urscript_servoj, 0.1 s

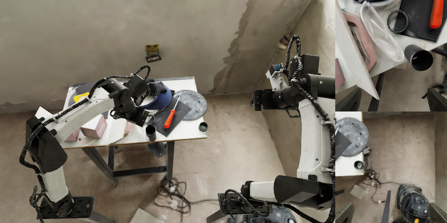R joints -12 78 99 -83 -7 -11, 282 -400 309, 48 1 -88, 1 -100 -1, 94. L joints -42 110 104 -72 -4 -18, 311 92 163, 19 -8 -98, -40 -92 0, 85. Camera -129 -31 863, 56 -2 -83, -2 -100 1
servoj([-0.2127, 1.3556, 1.7217, -1.4484, -0.1165, -0.1939]) # right
rq_move(0) # right
servoj([-0.7418, 1.9242, 1.8149, -1.2584, -0.0708, -0.3197]) # left
rq_move(25) # left

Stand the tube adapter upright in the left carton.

servoj([-0.7979, 2.0115, 1.8598, -1.2370, -0.0746, -0.3584]) # left
rq_move(28) # left
